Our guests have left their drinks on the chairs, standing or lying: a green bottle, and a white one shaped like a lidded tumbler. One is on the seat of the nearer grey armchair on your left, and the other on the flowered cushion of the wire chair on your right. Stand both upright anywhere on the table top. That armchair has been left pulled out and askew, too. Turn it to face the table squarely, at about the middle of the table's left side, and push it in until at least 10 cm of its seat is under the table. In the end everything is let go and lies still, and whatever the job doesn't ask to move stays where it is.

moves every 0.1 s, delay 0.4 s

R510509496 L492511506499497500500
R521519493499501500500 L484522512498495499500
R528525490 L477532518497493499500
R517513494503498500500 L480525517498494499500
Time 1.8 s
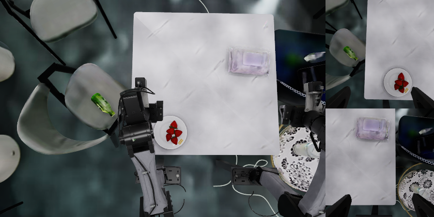C583 R615708281501588548600500499092 L483709284501588547600498501092

R515510496506496500500 L480524519500494499500
R516511497506495500500 L479525520501494500500
R522518493505497501500 L475531520500492499500
R515512497505496500500 L481525518499494499500
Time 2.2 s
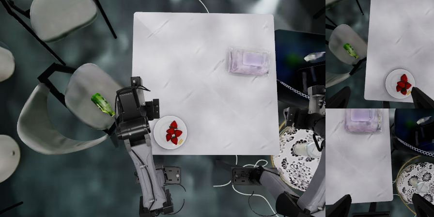C583 R623716278503591541600500493092 L479716286500590543600497506092

R514512498506495500500 L480525518500493499500
R516513497507495499500 L478526518501493499500
R521518494506496500500 L474534517500492499500
R515512497506496500500 L479527514500493499500
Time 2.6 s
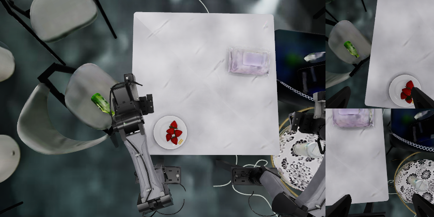C583 R631724274503591540600501491092 L473725290498591541599497512092

R515512498507495499500 L480527514500493499500
R517515497506495499500 L478528515501493500500
R521522493505496500500 L474535515500492499500
R515515497505495500500 L479530512499493499500
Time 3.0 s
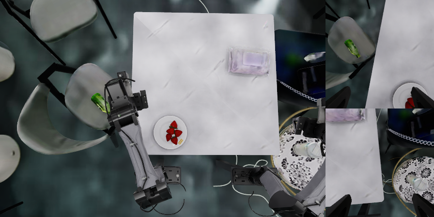C583 R639731271503592540599502489092 L466734294496592539598496519092

R516517499506495500500 L479529512500493499500
R518520498506495500500 L478529512501493500500
R522526493505497501500 L474536511501491499500
R516519497505496501500 L479531508500493499500
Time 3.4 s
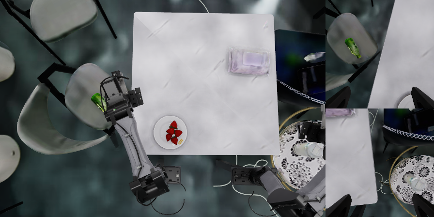C583 R646738267504591541599501488092 L460744297495592538597495525092

R516519497505495500500 L479531508501493500500
R517520496506495499500 L478531509502493500500
R521526491505497500500 L475538509501491500500
R515520496505496501500 L479532506500492500500
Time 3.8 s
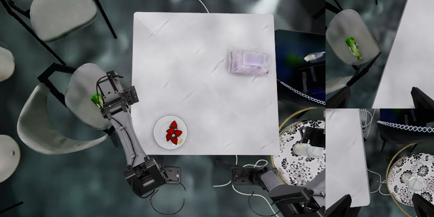C583 R653745263504591542599502487092 L454753299494593537595494531092

R515520496506496500500 L479532506501492500500
R517521495506496499500 L477532505502492500500
R519527490506497500500 L474539504501491500500
R514520495506497500500 L479533502500493500500
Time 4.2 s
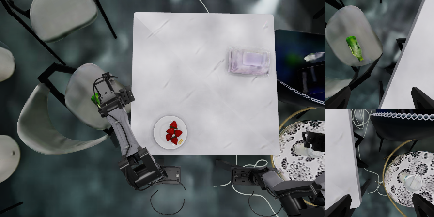C583 R658752259504591542599502486092 L449762301492593537593493536092

R514520495506496500500 L480533502501493500500
R516521494507497499500 L479533503502492501500
R519527489506498500500 L475540501502491501500
R512522493506497500500 L480534499501492500500
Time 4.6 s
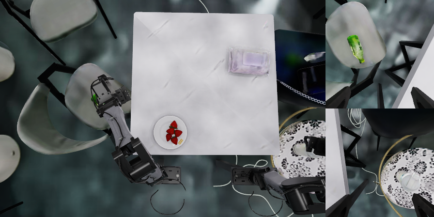C583 R666761254504590543599502485092 L443774302491593536590492543092

R513520494506496499500 L480533499502492501500
R514522493507497498500 L478534499503492501500
R517528488507498499500 L476541498502491501500
R511522492506498500500 L481535496501492501500
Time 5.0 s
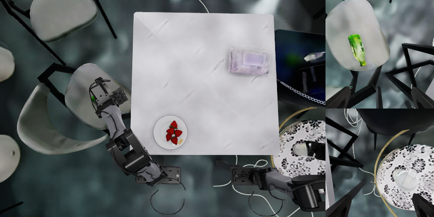C583 R672769249505590544599502484092 L438784302489593536587492548092

R512521493507497499500 L482534495501492501500
R513522493507497498500 L481534496503492502500
R516528489507498499500 L477541494503491502500
R512521492507498499500 L482535492501492501500
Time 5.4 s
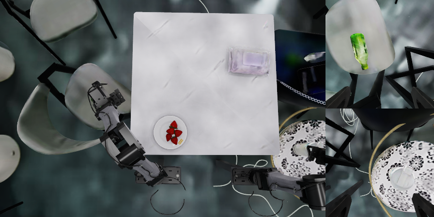C583 R678777244506589545599502483092 L432795302486592537584491554092

R513520493507498498500 L483535492502492501500
R517519492507498496500 L482534493503492502500
R519524490507499497500 L481540491503491502500
R517518493507498497500 L485535489502492501500
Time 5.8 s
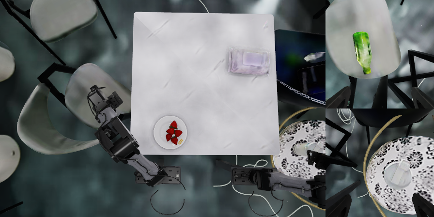C583 R682787238507588546598501482092 L427805300483591537580490559092

R517513495507498496500 L488530490502493501500
R516509497507498495500 L489523492502494502500
R514510497507498496500 L489523492502495502500
R511509498507499498500 L492523490501495501500
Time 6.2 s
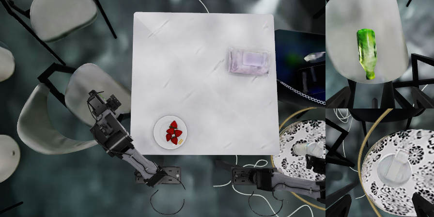C583 R686796233508588548598501481092 L423816298480590538576490564092

R510507500507498498500 L493520490500495501500
R508504502506498498500 L495517491500496500500
R507503503506498498500 L495515491500496500500
R506503503506499499500 L495516491500496500500
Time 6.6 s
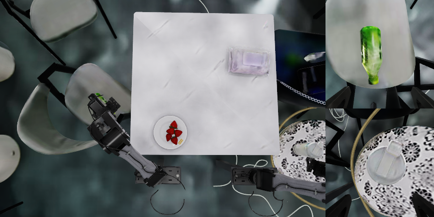C583 R690801230511587549598499481092 L421823296478589539573489567092

R506504502506499499500 L496516491500496500500
R506504502506499500500 L497516491500496500500
R504502503506499500500 L497513492499497500500
R503500505506499500500 L498511492
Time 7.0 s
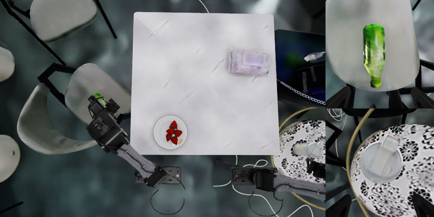C583 R692803228512586549598497481092 L419826295476589540572489569092

R501498506506499500500 L498509492
R500498507506499500500 L499509493
R500498507506499501500 L499509492
R499498507506499501500 L499509492
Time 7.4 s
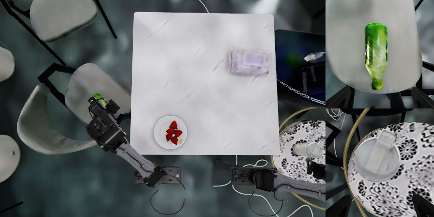C583 R693805227513586549598497480092 L419828295475588540571488570092

R499498507506499501500 L499509492
R499498507506499501500 L499509492
R499498507506499501500 L499509492
R499498507506499501500 L499509492
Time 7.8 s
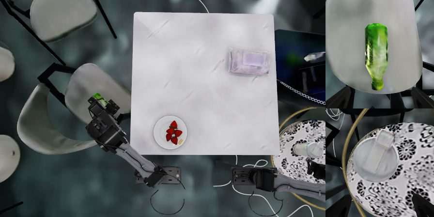C583 R693805227514586549598496480092 L418828295475588540571489570092

R499498507506499501500 L499509492
R499499505505499501500 L500507493
R498499504504499501500 L500504496
R498499502
R497499502
R497500501
R497500501
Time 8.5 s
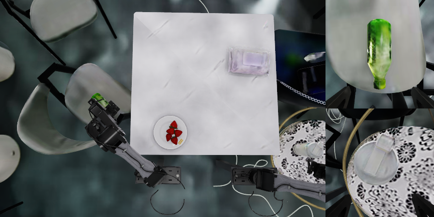C583 R694805228514584553598496481092 L418830293475589539570489571092

R497500501
R497500501
R497500501
R497500501
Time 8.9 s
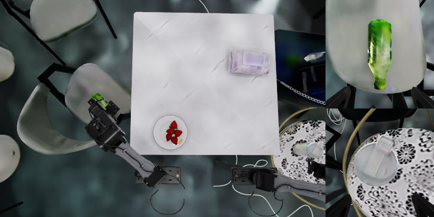C583 R694805228514583554598496481092 L418830293474589539570489571092

R497501501
R497501500
R497501500
R498500500
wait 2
R499511509 L495513506
R500523519 L490526512
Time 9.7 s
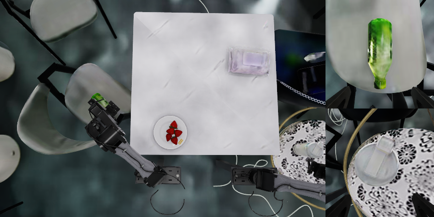C583 R694805228513583554598497481092 L418830293474589538569489571092

R501531525 L486534518
R503526524 L484522520
R506522519499502498500 L484514521503499502500
R508520514499503498500 L485510521503499502500
R507520512499503498500 L486512520
R507517512499503498500 L490511517
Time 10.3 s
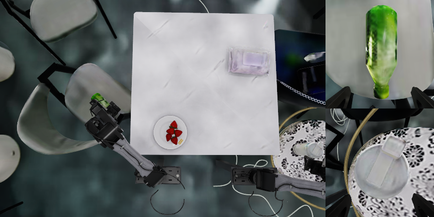C583 R692811233510583555599500483092 L418841293477590536569489572092

R510512510498503497500 L492508514
R511509508498503497500 L493506513
R510509506498502497500 L494505512
R510509505498502497500 L494504511
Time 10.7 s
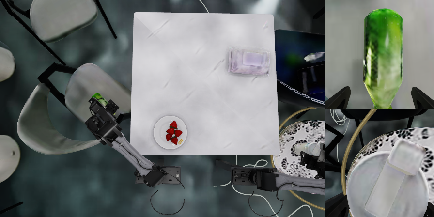C583 R692817237509583555599501483092 L414846297475589537568489572092

R509509505498502497500 L495504510
R508509506498502497500 L495505510
R508506505498502497500 L496503510
R508504503498502497500 L497501508
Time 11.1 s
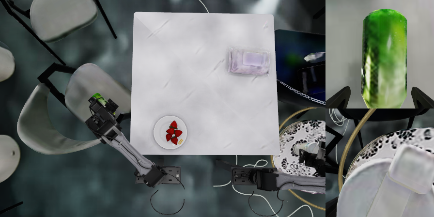C583 R693821240509583555598500483092 L412850299474589538568489573092

R509502501498502497500 L498499507
R508501501498502497460 L498498506499501500460
R507502501498502498460 L498498506499501500460
R505502501498502498460 L499498506499501500460
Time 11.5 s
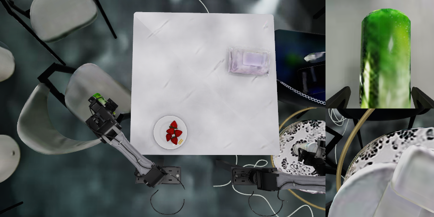C583 R693823241509583555599501483092 L411852300474589538568489573092

R505502501498502498460 L499498506499501500460
R505502501498502498460 L498498506500501500460
R505502501498502498490 L498498506500501500460
R504502501498502499490 L498498506
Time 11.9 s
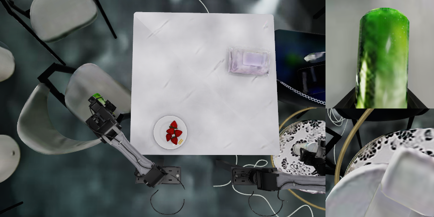C583 R694823241510583556598499483079 L411852300474589538568489573064

R504502500 L499498507
R503502500 L499498507
R503502500 L499498506
R503502500 L499498506
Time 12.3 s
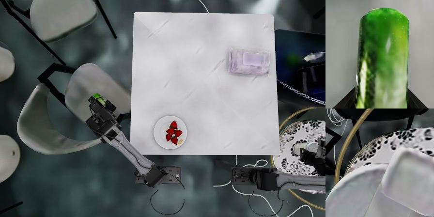C583 R694823241510583555598500482079 L411852300474589538568489573064

R503502500 L499498506
R503502500 L499498506
R503502500 L499498506
R503501500 L499498505
R503501500 L500498504
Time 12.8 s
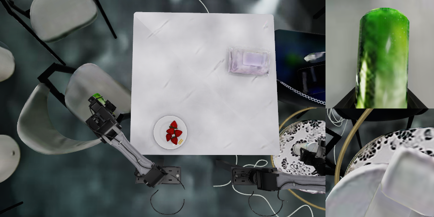C583 R694823242510583555598500482079 L411852300474589538568489573064

R502501499 L500498504
R502501499 L501498503
R502501499 L501498503
R502501499 L501498503
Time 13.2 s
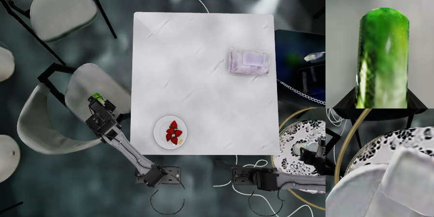C583 R694824242511583555598500481079 L411852300474589538568489573064

R502501499 L501498503
R502501499 L501498503
R502501499 L501498503
R502501499 L500498503
R502500499 L500498503
L500498503
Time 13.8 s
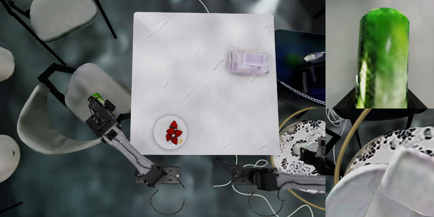C583 R694824242511583554598500481079 L411852300474589537568489573064

L500498502
L500498502
L500498502
L500499502
L500499502
R500483499 L501475502500500499490
R500466499 L503450502500499497490
R496450501 L511429502501495492490
R492436505499500500490 L512412508504492488490
R491444509 L502427516507492493490
R484445514504500502490 L509429516508490489490
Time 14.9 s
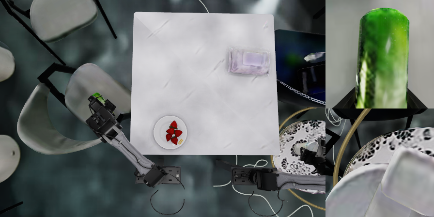C583 R694824242511583555598499481078 L411852301474589537568489573064

R475448516504501505490 L522434508507488483490
R466444517504501507490 L535432501504486476490
R467437520504501506490 L537425503505485475490
R467437520504502504490 L536423507506484475490
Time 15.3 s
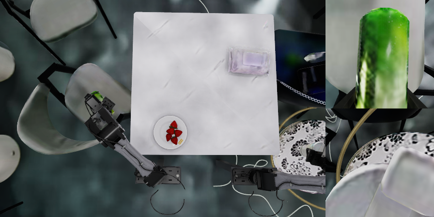C583 R696811241516586549598493481078 L415832301480592535562484577064

R463440520504502505490 L538425505506484475490
R458444519504503506490 L541430502504483473490
R456447518504503507490 L542433500503483472490
R455449517503503507490 L542433501503483472490
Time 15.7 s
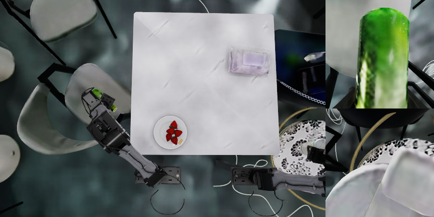C583 R689798245515587548598493482078 L423815302493593535547472584064

R454450517503503506490 L541431503503483472490
R453451516503504505490 L539428506504484473490
R450454514503504506490 L538427507504484474490
R449456512503504506490 L539428506504484473490
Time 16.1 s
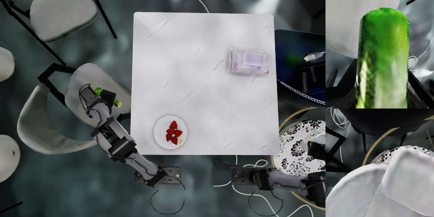C583 R682784250515587547598493481078 L432800303506593537529463588064

R449458511503504506490 L541431503503483473490
R447460510503505505490 L542434500503483472490
R446462508503505505490 L543436499502484471490
R446466506504505505490 L542440497502485472490
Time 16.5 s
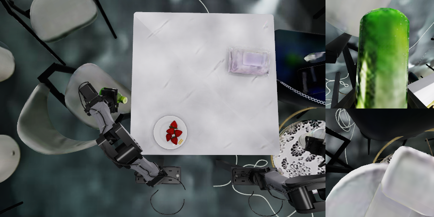C583 R671771255516587547598492481078 L442786303521590539504460591064

R448470503504505505490 L542445495502486472490
R459478500503505505490 L535454495502489476490
R459481498503505505490 L536459492502489476490
R457482498503505505490 L538464489500489474490
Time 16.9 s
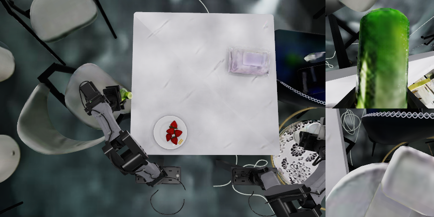C583 R657757260517587547598492480078 L454770304535583543478462590064

R461483498504504503490 L536469488500491477490
R459483496505503503490 L537467489501492476490
R458486494505504504490 L538466488502491475490
R463489494504504504490 L534468489502492477490
